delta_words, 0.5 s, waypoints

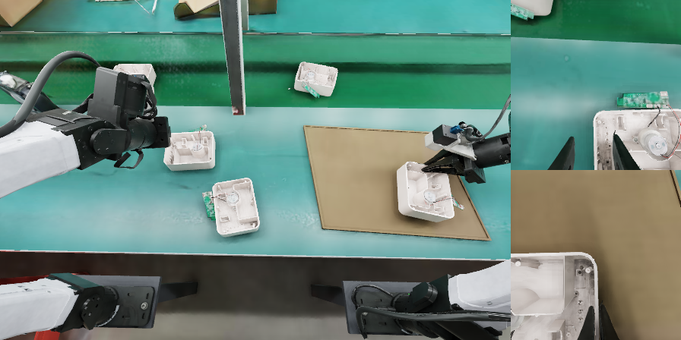R 411 492 240, -52 84 12, 26 2 97, 4. L -238 454 322, -4 79 61, 100 1 5, 32. Camera 552, -1 90 43, 100 1 0

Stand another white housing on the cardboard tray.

R right 5 down 12 near 1 tipaway 1 cw 1 close 4 L left 4 up 5 near 7 tipaway 1 ccw 1 close 1
